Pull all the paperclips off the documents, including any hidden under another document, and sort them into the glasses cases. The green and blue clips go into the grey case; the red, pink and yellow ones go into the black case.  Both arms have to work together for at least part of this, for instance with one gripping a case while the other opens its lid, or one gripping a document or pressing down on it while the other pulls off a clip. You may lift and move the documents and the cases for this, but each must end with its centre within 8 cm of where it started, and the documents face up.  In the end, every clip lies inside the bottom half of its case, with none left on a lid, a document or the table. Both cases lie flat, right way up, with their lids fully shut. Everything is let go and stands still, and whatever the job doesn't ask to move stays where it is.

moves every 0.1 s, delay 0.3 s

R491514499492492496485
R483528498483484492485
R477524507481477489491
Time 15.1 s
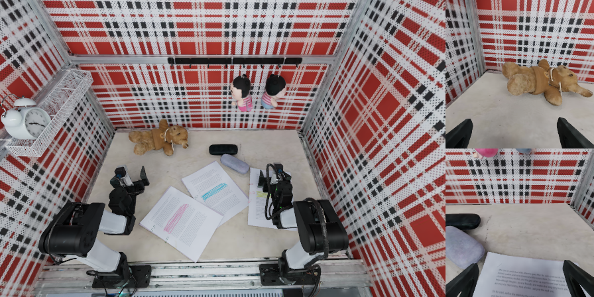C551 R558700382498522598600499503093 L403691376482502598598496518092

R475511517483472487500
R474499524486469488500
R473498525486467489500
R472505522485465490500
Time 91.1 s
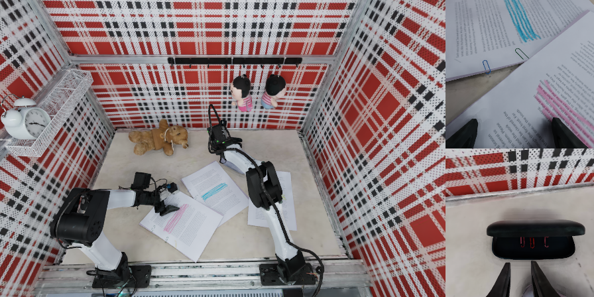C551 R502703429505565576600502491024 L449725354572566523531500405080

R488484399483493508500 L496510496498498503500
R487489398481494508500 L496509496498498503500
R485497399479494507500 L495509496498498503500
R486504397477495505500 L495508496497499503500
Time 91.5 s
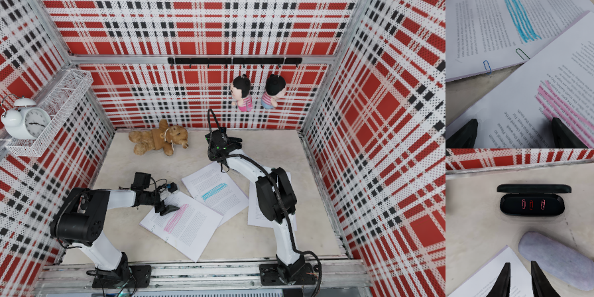C551 R500697404498575567600505497024 L449726354572565523531500405080

R485510397476495504500 L496508495497499503500
R485511398476496502500 L496508495497499503500
R481515401475497500500 L496508495497499503500
R477518404474498498500 L496508495497499503500
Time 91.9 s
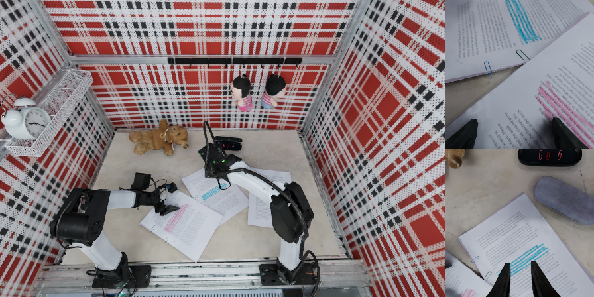C551 R493694375487584552599512505024 L450726355572565524531501405080

R473523408475499496500 L496508495497499503500
R471526413475499493500 L496508496498499503500
R465532421477500490500 L496507497498499503500
R463535426478500488500 L496507497498499503500
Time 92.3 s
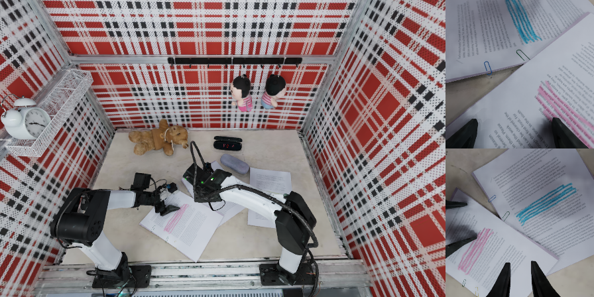C551 R483698346483593532598514511024 L450726355572565524531501405080

R459536435482500488500 L496507496498499503500
R458534442485500488500 L496507496498499503500
R467526458489500491500 L496507497498499503500
R478520469492501492500 L496507497498499503500
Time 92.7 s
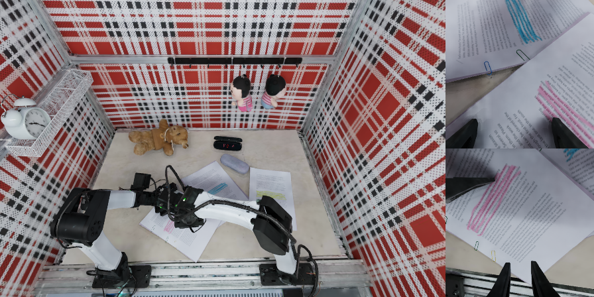C551 R466708322488599511598510514024 L450726355572565524531501405080

R497510481495502493500 L496507496498499503500
R506503489496502494500 L496507497498499503500
R513501493497502494500 L496507497498499503500
R513501494498501494500 L496507497498499503500
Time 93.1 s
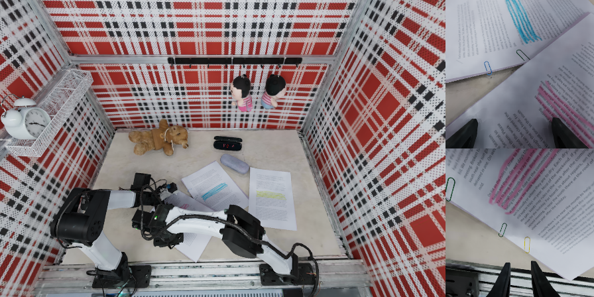C551 R451717309492600502598508517024 L450726355572565524531501405080

R512501494498501494500 L496507497498499503500
R511501494498501495500 L496507496498499503500
R509501495498500495500 L496507497498499503500
R507502496499500497500 L496507497498499503500
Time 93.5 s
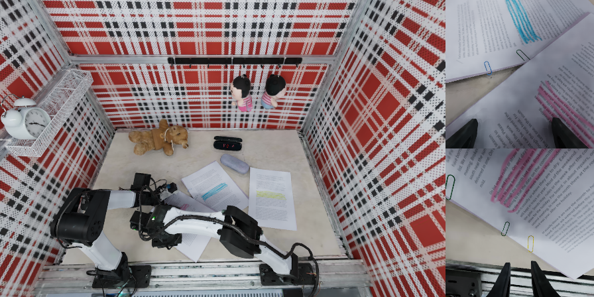C551 R451717309493600501599507515024 L450726355572565524531501405080

R504501497 L496507497498499503500
R502502498 L496507497498499503500
R502502499 L496507497498499503500
R502502500 L496507497498499503500
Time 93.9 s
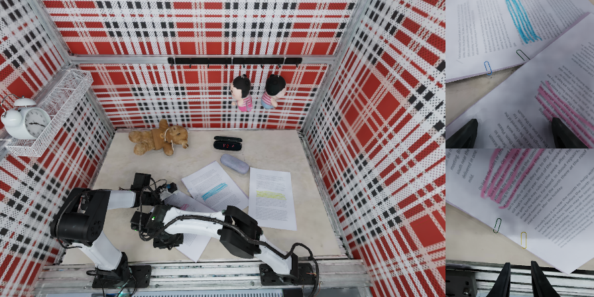C551 R453717308497600500599503515024 L450726355572565524531501405080

R502502500 L496507497498499503500
R502502500 L496507496498499503500
L496507497498499503500
L496507497498499503500
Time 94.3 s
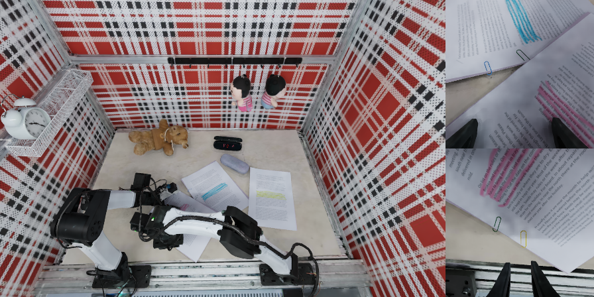C551 R453717307497600500599503515024 L450726355572565524531501405080

R498498501 L496507497498499503500
R498498501 L496507497498499503500
R498498501 L496507497498499503500
R495500502 L496508497498499503500
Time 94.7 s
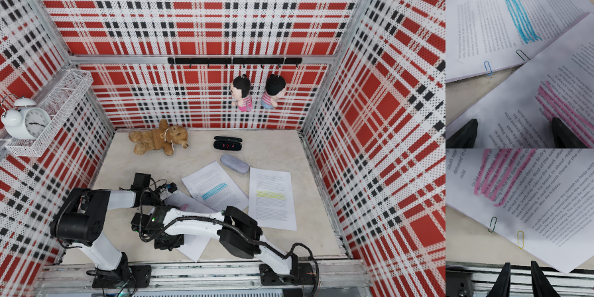C551 R454718307498600500599502515024 L450726355572565524531501405080

R493503503501500503500 L495509497498499503500
R494508505501500503500 L495511497498499503500
R496514506 L494512497498499503500
R500518506 L494512497498499504500
R501519506 L494512496498499504500
R500517505500499501500 L494512496498499505500
R499516505 L494512496498499505500
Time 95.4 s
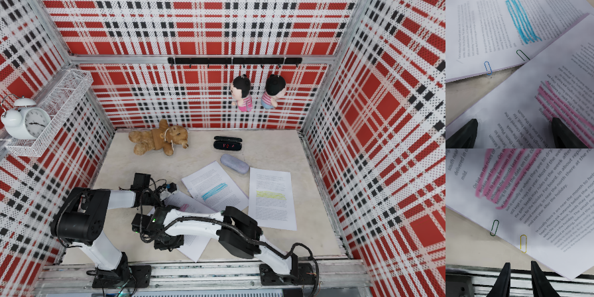C551 R453720307497600500599503515024 L450726355573564524531500405080

R498513505500499500500 L494512496498499505500
R500513504 L495512497498499505500
R500512504 L494512496498499505500
R501512504 L494512496498499505500
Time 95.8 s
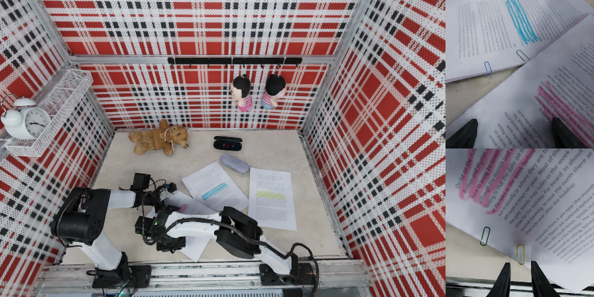C551 R454725307497600500599503515024 L450726355573563524531500405080

R501510504 L494512496497499505500
R502509504 L494512496498499505500
R502508504 L494512496498499505500
R502508504 L494511497498499505500
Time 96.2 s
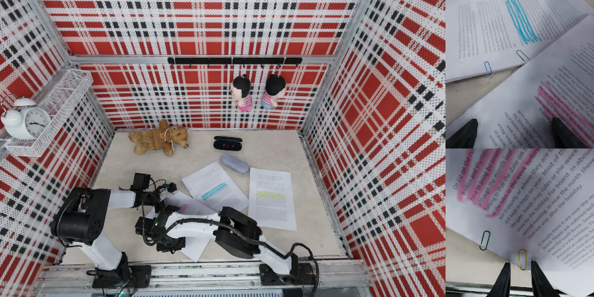C551 R454726307496600500599504515024 L450726355574563524531500405080

R502508504 L494512497498499505500
R502507504 L494512497498499505500
R502505503 L494511497498499505500
R502505502 L494511497498499505500
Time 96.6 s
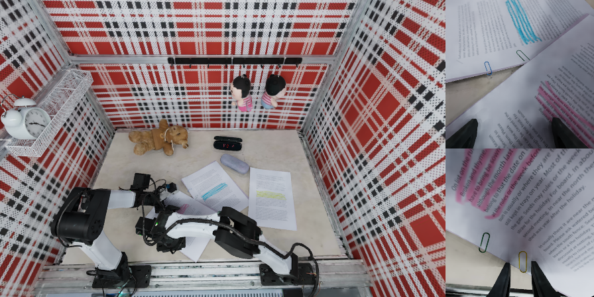C551 R454727307496600500599504515024 L450726355574563524531500405080

R502505502 L494511497498499505500
R502504502 L494511497498499505500
R501504502 L494511497498499505500
R501504501 L494512497498499505500
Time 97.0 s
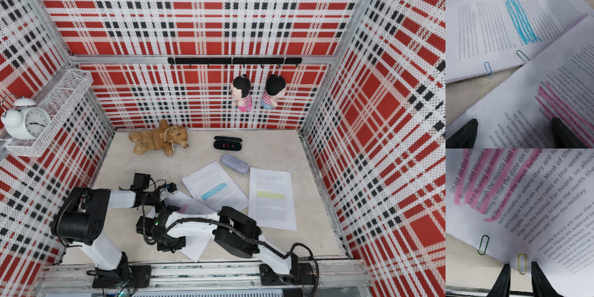C551 R454727308496600499599504516024 L450726355574563524531500405080

R501504501 L494512497498499505500
R501503501 L494512497497499505500
R501503501 L494512497497498505500
R501503501 L494512497497498505500
R501503501 L494512497497498505500
R501503501 L494512497497498505500
R501503501 L494512497497498505500
R501503501 L494512497497498505500
R501503501 L494512497497498505500
R501503501500500499495 L494512497497498505500
R501503501500501499495 L494512497497498505500
R501502501500500499495 L494512497497498505500
R500502501500500500495 L494512497497498505500
R499501501501500500495 L494512497497498505500
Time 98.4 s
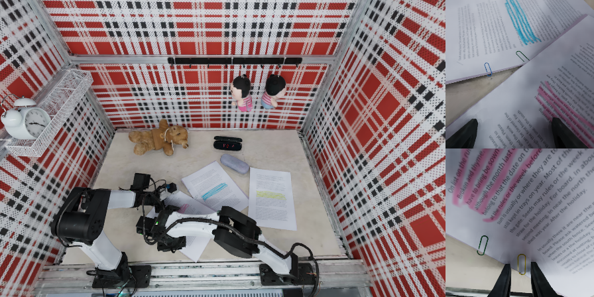C551 R454728308497600499599503516022 L450725355574563524530501405080

R498501500501500500495 L494512497497498505500
R499499500500500500495 L494512497497498505500
R499497499500500500495 L494512497497498505500
R500493498499499500495 L494512497497498505500
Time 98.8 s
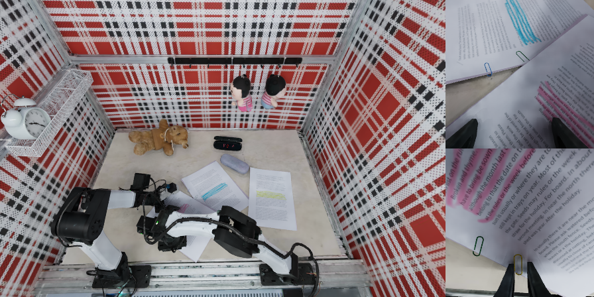C551 R455728308498600499599502516015 L450725355574563524530501405080

R500489496498499500495 L494512497497498505500
R501488494497499500495 L494512497497498505500
R501487492495499500495 L494512497497498505500
R500489488495499499495 L494512497497498505500
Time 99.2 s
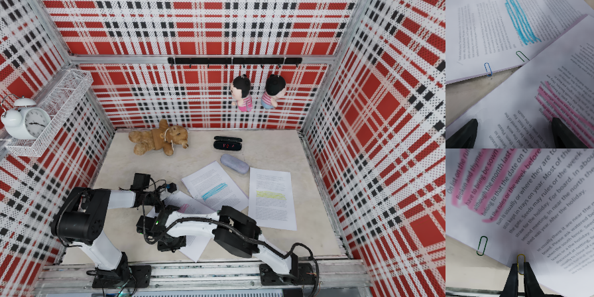C551 R454727308496600499599504516008 L450725355574563524530501405080

R500490485495499499495 L494512497497498505500
R500490481495499500509 L494512497497498505500
R501491478496499500500 L494512497497498505500
R502492476496500500500 L494512497497498505500
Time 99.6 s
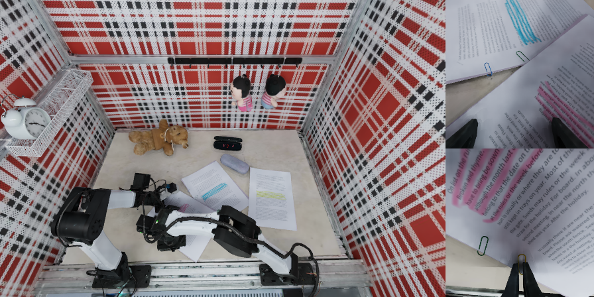C551 R454727308497600497599504516007 L450725355574563524530501405080

R503492472496499500500 L494512497497498505500
R504492468496499499500 L494512497497498505500
R505492464495499499500 L494512497497498505500
R505491463494498499500 L494512497497498505500
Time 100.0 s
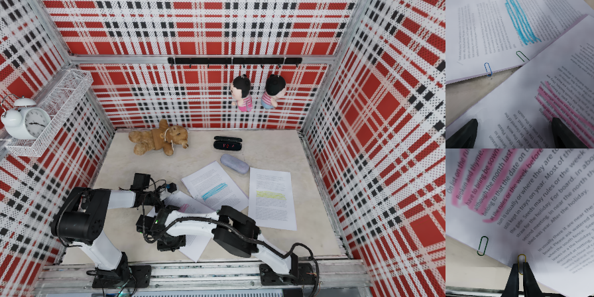C551 R454727308497600498599503516007 L450725355574563524530501405080

R505489463494498499500 L494512496497498505500
R504487469494499500500 L494512496497498505500
R504486474494500500500 L494512496497498505500
R504486477494500500500 L494512496497498505500
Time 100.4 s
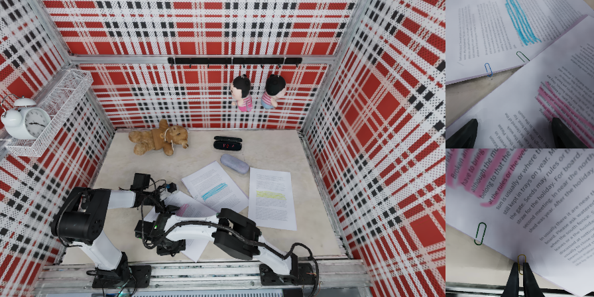C551 R454728304498600499599502517007 L450725355574563524530501405080

R504486478494500500500 L494512496497498505500
R504485479494500500500 L494512496497498505500
R504486479495500500500 L493512496497498505500
R504486479495499500500 L493512496497498505500
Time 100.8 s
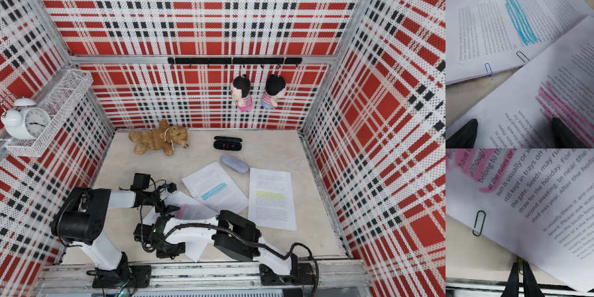C551 R454728302498600498598502517007 L450725355574563524530501405080

R503486482496499500500 L494512496497498505500
R501486491 L494512496497498506500
R498486501500501503500 L494512496497499506500
R496488506502501504500 L493512496497498506500
